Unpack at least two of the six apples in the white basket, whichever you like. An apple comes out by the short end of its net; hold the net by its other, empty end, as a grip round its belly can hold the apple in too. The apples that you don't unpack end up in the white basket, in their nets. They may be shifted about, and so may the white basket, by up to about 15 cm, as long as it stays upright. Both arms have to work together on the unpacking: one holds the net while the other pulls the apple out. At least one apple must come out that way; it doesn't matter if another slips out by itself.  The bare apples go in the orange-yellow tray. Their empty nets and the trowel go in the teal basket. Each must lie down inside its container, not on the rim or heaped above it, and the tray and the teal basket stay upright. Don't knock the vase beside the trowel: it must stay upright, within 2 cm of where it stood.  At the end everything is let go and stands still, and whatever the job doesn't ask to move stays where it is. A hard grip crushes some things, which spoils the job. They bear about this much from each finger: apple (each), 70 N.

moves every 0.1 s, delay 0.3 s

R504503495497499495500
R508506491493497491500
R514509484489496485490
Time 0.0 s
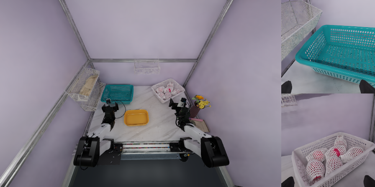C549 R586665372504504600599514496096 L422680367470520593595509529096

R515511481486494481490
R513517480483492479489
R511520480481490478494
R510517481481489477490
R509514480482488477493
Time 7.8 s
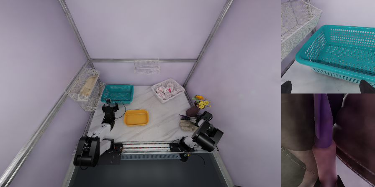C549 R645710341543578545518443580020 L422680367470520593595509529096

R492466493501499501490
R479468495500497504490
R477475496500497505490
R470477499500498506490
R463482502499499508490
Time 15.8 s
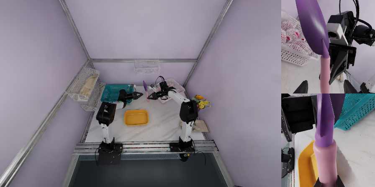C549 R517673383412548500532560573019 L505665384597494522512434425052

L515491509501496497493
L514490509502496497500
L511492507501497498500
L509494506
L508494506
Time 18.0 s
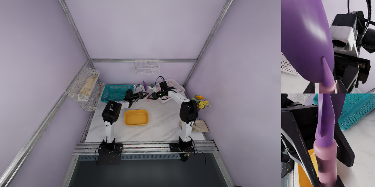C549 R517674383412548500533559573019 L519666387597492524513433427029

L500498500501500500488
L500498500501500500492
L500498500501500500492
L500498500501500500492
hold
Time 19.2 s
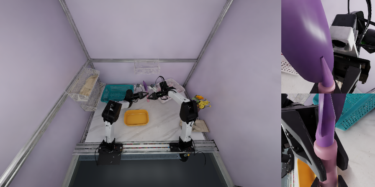C549 R517674383412548501533559573034 L519666387597491524512433427019

R499498501
R511494501
R523490501
R532490504499504498506
R539493508497508496506
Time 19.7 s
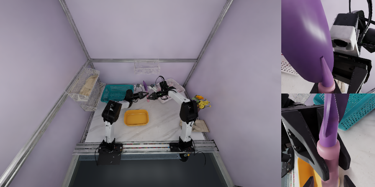C549 R517673383413548500533559574042 L519666387597491524512433427019

R538501511496513492507 L488500497
R535504513496516488500 L476502494501500501490
R534508517496520485506 L468502494503502508490
R535512519494522483500 L463499496506503513490
R538516522493525483505 L464494497510505519490
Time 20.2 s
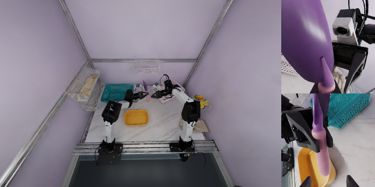C549 R528669385414551505539559571050 L519666387597492524513433427019

R539519523493526482500 L468495496511507522490
R540518524493526482505 L469500495510508524490
R541515525495526482500 L468508493507508526490
R542513526495527482506 L466514490505508526490
R543512526495527482500 L466515488504508526490
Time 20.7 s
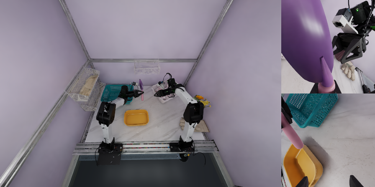C549 R540672391427566520564553556058 L506664391597506524524445420019

R543513525495528482506 L465517487504507526490
R544517525494528482500 L465520489503507527490
R545522524493528482505 L464526491501506527490
R545525525492528482500 L463528492500505527490
R547529524491528482506 L462528492500505527490
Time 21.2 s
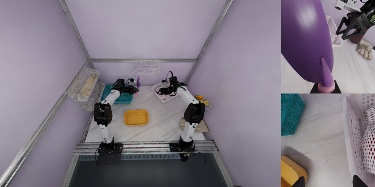C549 R552672398449578535585540536067 L493660394592532523533470410019

R547529523491529482500 L462525494501505527490
R548528522491529482506 L461524498501505526490
R548526521492529481500 L460526501501505526490
R548526521492529481505 L460529505501504525490
R549526518492529481500 L460531506501504525490
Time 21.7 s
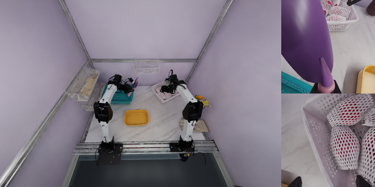C549 R564675406475587542597524509076 L479663397578558525535493407019

R546526515492527482500 L460531508501504524490
R544525512492525484500 L461529510502504523490
R535522506493519488500 L460527512503503523490
R527520501494514491500 L461527512503503523490
R521519497495510493500 L461526514503503523490
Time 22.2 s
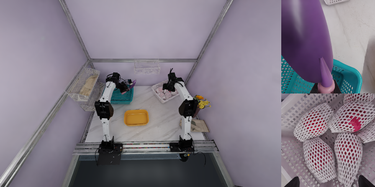C549 R576677413501591541598506482081 L465668403557577530529515406019

R517516499496508494500 L461526515504503522490
R515515501497507495500 L460526516504503522490
R514515501497506495500 L460524516504502521490
R512514502498505496500 L471522512502501515490
R509510502498504497500 L474523511501501514490
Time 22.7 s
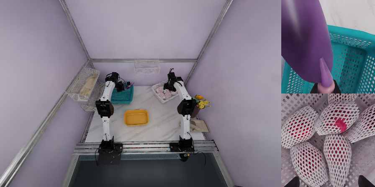C549 R581679414511592538596500473081 L451674411534587536518532407019

R505506501 L477523509501501512490
R501503500 L478524509500501511490
L480523507500500509490
R499498500 L482518507500500508490
R499498500 L484518504499500506490
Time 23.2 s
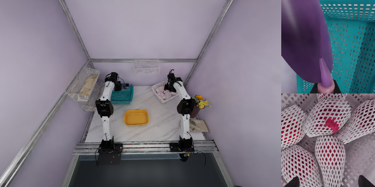C549 R584683414517592534595495468081 L441676416517589543506543410019

R499498500 L486515504499500505490
R498498500 L487518503498499504490
R499498500 L488519502498499504490
R499498500 L488521501498499503490
R499498500 L490520500497499502490
